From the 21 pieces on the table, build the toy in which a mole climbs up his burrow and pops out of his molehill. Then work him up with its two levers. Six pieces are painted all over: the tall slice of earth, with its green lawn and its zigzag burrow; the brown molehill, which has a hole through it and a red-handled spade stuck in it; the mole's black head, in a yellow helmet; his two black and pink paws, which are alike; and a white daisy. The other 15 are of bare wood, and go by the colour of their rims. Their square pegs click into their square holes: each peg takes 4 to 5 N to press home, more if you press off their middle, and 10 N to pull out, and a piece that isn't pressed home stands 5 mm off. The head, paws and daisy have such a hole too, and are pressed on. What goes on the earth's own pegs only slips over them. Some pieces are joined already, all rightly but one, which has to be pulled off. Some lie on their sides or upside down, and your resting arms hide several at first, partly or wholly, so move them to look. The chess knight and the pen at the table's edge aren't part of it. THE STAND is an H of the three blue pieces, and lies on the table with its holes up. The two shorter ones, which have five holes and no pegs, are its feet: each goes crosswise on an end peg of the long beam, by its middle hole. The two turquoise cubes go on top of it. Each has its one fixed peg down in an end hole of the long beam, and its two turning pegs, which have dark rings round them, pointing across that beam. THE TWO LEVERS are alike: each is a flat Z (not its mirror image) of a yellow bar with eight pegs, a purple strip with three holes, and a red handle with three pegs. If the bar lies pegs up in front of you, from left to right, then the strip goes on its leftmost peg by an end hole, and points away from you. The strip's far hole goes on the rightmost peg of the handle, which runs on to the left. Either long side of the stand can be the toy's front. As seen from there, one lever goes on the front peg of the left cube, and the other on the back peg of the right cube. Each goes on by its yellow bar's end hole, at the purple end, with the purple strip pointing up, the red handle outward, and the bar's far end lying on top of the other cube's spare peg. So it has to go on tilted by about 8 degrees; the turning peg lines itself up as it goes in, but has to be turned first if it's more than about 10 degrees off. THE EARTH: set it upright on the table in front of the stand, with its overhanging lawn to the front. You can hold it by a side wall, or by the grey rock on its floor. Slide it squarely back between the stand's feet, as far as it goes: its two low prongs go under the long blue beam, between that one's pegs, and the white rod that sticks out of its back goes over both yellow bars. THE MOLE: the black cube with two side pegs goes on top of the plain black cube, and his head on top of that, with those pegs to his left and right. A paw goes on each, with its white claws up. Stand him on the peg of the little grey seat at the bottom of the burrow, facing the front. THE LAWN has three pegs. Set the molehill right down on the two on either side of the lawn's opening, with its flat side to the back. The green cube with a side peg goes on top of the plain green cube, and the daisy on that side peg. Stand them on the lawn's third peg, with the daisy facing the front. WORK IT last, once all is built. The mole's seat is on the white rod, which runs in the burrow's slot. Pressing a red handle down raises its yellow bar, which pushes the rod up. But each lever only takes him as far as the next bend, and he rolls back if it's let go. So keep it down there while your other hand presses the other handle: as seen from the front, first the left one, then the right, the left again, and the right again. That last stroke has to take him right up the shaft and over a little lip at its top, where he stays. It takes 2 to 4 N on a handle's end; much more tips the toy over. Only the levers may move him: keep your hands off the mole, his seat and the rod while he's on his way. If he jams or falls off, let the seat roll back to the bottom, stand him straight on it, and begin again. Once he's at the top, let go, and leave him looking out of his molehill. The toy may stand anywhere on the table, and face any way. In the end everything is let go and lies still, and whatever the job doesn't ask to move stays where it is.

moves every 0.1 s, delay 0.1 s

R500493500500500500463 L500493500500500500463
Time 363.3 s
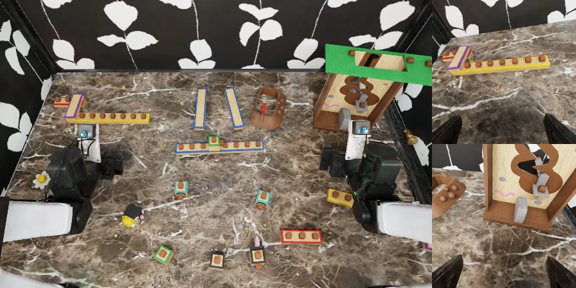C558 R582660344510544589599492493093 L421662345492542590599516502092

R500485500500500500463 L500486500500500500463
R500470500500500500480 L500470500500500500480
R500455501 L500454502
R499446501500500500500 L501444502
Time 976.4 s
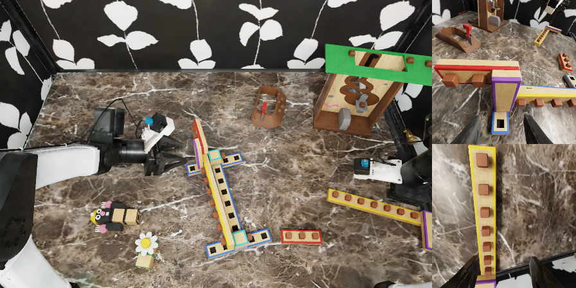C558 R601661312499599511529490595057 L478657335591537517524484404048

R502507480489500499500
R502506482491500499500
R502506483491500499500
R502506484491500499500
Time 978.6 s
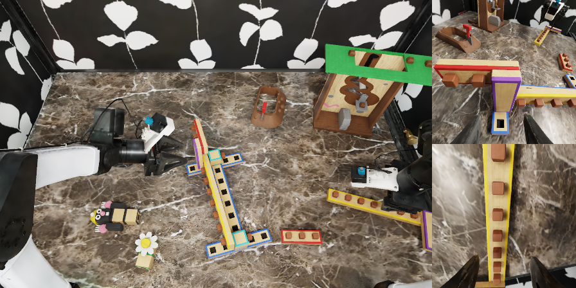C558 R600666309499600505529496596057 L478657335591537517524484404048

R504509491494501498500
R504506491494501498500
R504505490494500498500
R504505490495500498500
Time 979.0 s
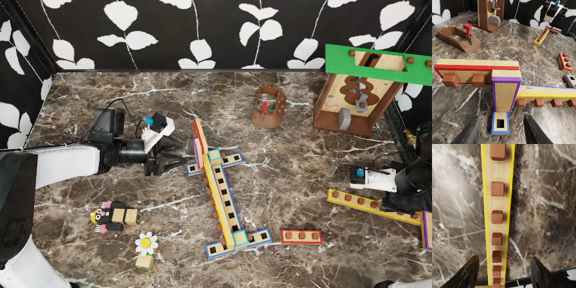C558 R601668309499600505529496596057 L478657335591537517524484404048

R504504490495500498500
R503504490495501498500
R503504489494501498500
R503504489494501498500
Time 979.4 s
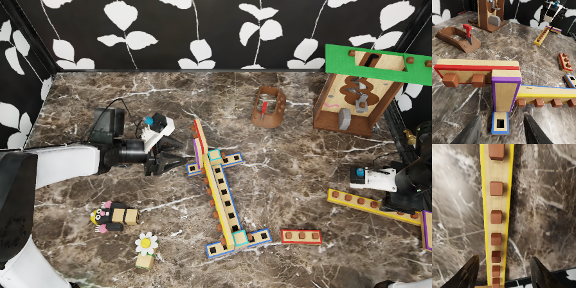C558 R601668309499600505529495596057 L478657335591537517524484404048

R503504489494500498500
R503504489494500498500
R503504489494500498500
R503504489494501498500
R504511487494501498500
R504518485495501499500
R504517486495500499500
R505517490496500499500
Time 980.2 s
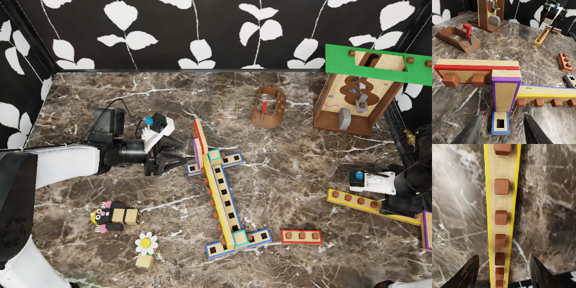C558 R601670307499600503530497595057 L478657335591537517524484404048

R505514494
R504515494
R504514493497500498500
R504512494
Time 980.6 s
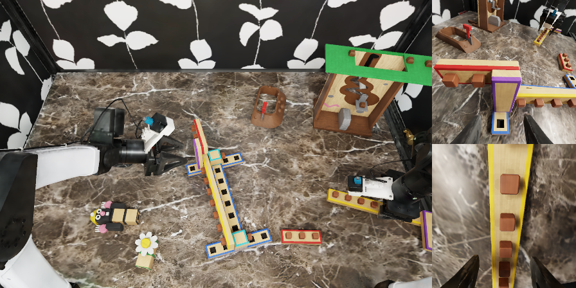C558 R601674306499600503530498595057 L478657335591537517524484404048

R504512494
R503513494
R503511494497500499500
R503509494497500499500
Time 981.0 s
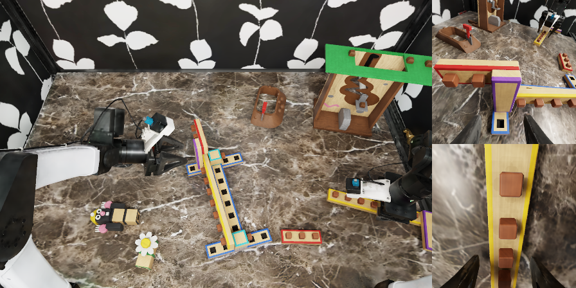C558 R602677306500600503530497595057 L478657335591537517524484404048

R503508494
R502507493497500499500
R502506493497500499500
R502504493496500499500
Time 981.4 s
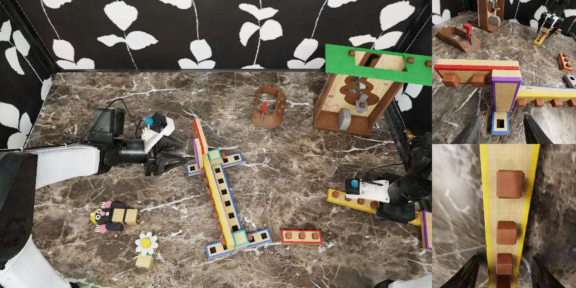C558 R602678306500600504530497595057 L478657335591537517524484404048

R502504493496500499500
R502504493496500499500
R502503493496500499500
R502503493497500499500
R502503493497500499500
R502503493497500499500
R502503492496500499500
R502503492496500499500
R501503493497500500500
R501503493497500500500
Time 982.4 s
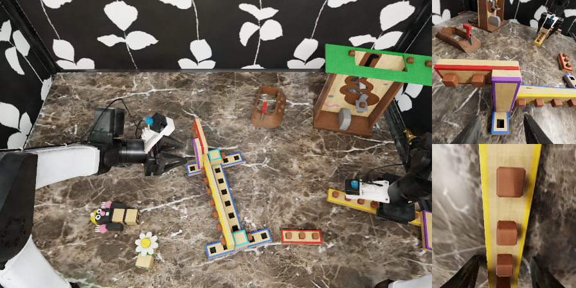C558 R602678306501600503530497595057 L478657335591537517524484404048

R500503493497500500500
R500503494497500500500
R500502494497500500500
R500502494497500500500
R500502494497500500460
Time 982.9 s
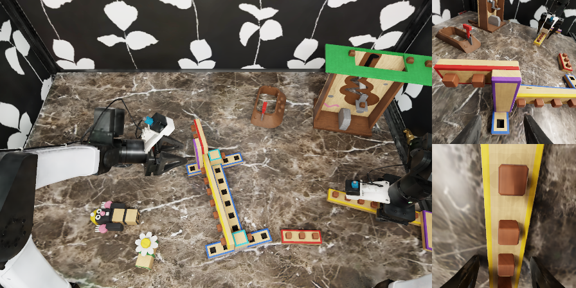C558 R602679306501600503530497595057 L478657335591537517524484404048

R500502494497500500460
R500502494497500500461
R500502494497500500471
R500502495497500500471
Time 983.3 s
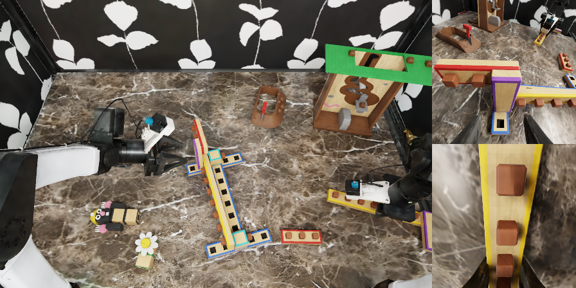C558 R602679306501600503530497595031 L478657335591537517524484404048

R500502495497500500471
R500502495
R500502495
R499502495
R499502495
R499493495
R499484495
R497477496498506501490
R496471502500511500490
R494472508503518499490
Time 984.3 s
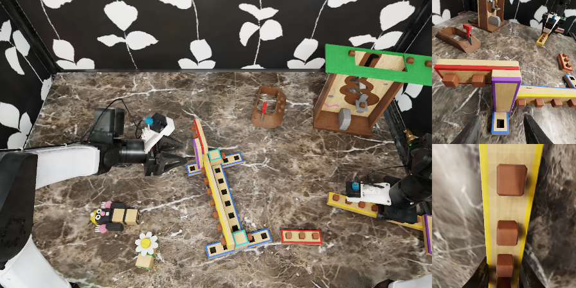C558 R602677303499600498531503595031 L478657335591537517524484404048

R492476510504524498490
R489481510504527499490
R489483511504529499490
R490482513505531499490
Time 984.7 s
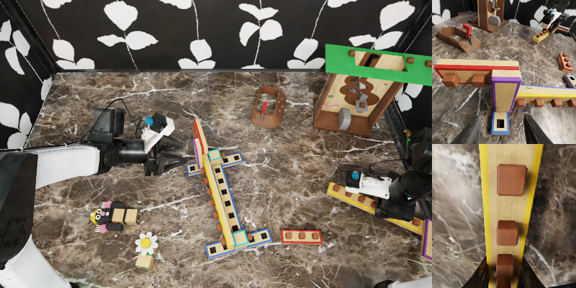C558 R599674303499600496550504587031 L478657335591537517524484404048

R490481515505531498490
R490481515506532499490
R489481515506532499490
R489481514506532499490
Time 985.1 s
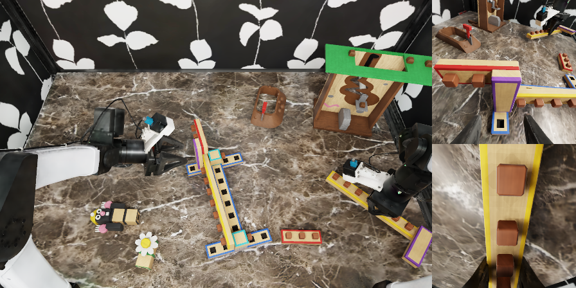C558 R596672305499600495572504570031 L478657335591537517524484404048

R488481515506531499490
R489481515506531499490
R489481516506531499490
R490484515507528499490
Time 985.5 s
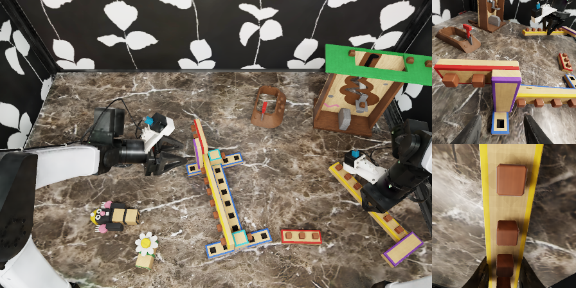C558 R593670306499600495588503547031 L478657335591537517524484404048

R491487515507525499490
R494493513507518499490
R496497512506512500490
R497500512506507500490
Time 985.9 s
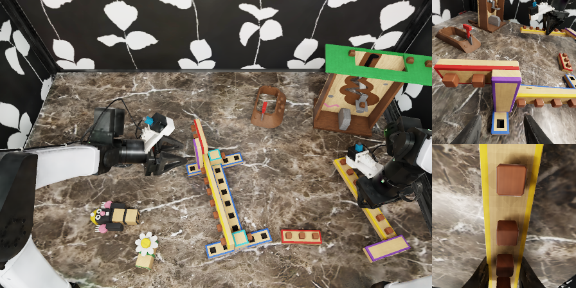C558 R591670307499600495596502528031 L478657335591537517524484404048

R498503511506504500490
R497505510506503500490
R497504510505502500490
R498504511505501500490
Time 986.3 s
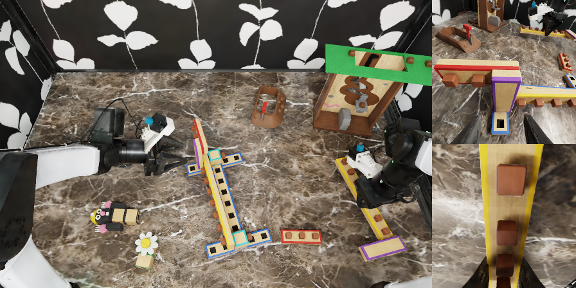C558 R590671307500600496597501524031 L478657335591537517524484404048

R498505511505501500490
R498503510505501500490
R497501510505501500490
R498499511505501500490
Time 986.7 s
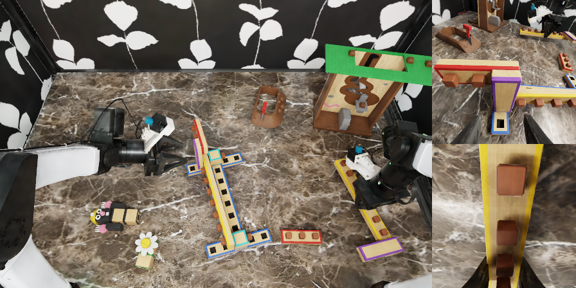C558 R590673307500600496597501523031 L478657335591537517524484404048

R498498510505501500490
R497498509505500500490
R497498509505500500490
R497498509505500500490
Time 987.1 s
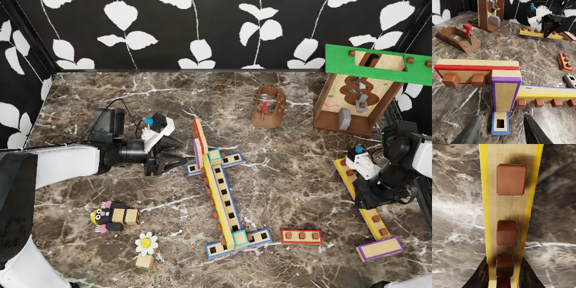C558 R591673307500600497597501523031 L478657335591537517524484404048

R498497510505500500490
R498497510505500500490
R498497509504501500490
R498497508504501500490
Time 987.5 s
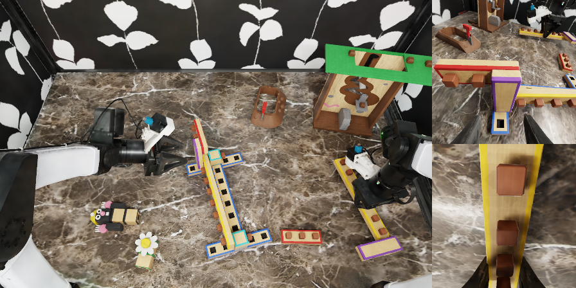C558 R590674308500600498597501523031 L478657335591537517524484404048

R498497507504501500490
R498497507504501500490
R498497507504500500490
R498497507504500500490
R498497506503500500490
R498497506503500500490
R499497506503500500490
R499497506503500500490
R499497506503500500490
R499497506503500500490
R499497506503501500490
R499497506503501500490
R499497505503500500490
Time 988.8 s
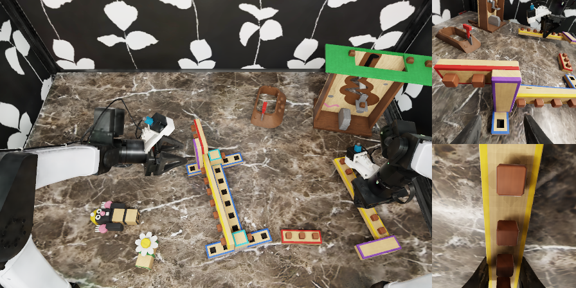C558 R590674309500600498597500523031 L478656335591537517524484404048

R499497505
R499497504
R499497504
R499497504
R499497504
R499497504
R499497504
R499497503
R499497503
R499497503
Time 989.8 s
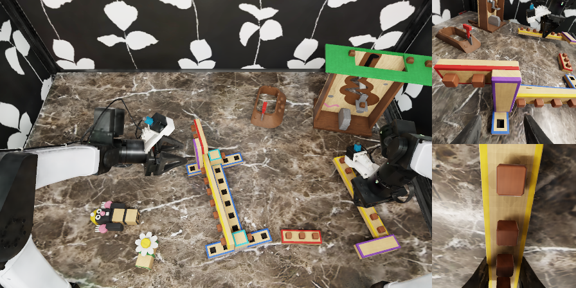C558 R590674309500600499597500523031 L478656335591537517524484404048

R499497502
R500497502
R500497502
R500497502
R500497502
R500497502
R500502502
R500507501
R500510500
R500512499
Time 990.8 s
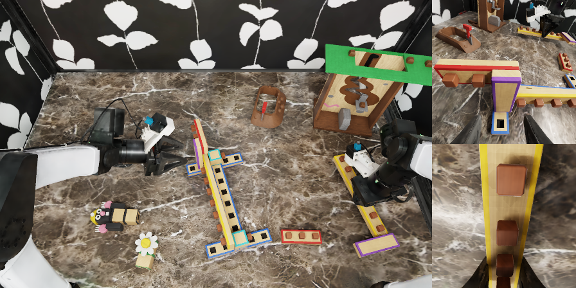C558 R590674310501600501597499523031 L478656335591537517524484404048

R500513499
R500514499
R500514497
R499514497
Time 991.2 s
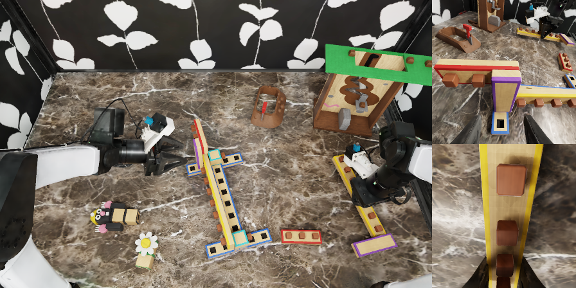C558 R590675311501600503597498523031 L478656335591537517524484404048

R499513497
R499511496
R499510496
R499509495
